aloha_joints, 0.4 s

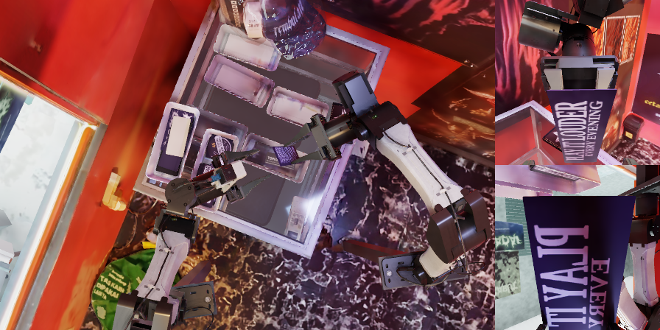R joints 22 109 84 -48 -69 109, 305 -18 195, -25 90 -35, -97 -26 2, 37. L joints -20 83 31 50 55 1, 288 57 227, 26 -97 -2, -97 -26 2, 55. Camera 188 96 1333, 9 -1 -100, -14 -99 0
[-0.356, 1.446, 0.548, 0.868, 0.953, 0.010, 0.59, 0.384, 1.901, 1.465, -0.840, -1.199, 1.909, 0.40]

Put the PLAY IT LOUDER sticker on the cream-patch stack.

[-0.357, 1.446, 0.548, 0.870, 0.953, 0.010, 0.61, 0.382, 1.905, 1.480, -0.849, -1.199, 1.898, 0.39]
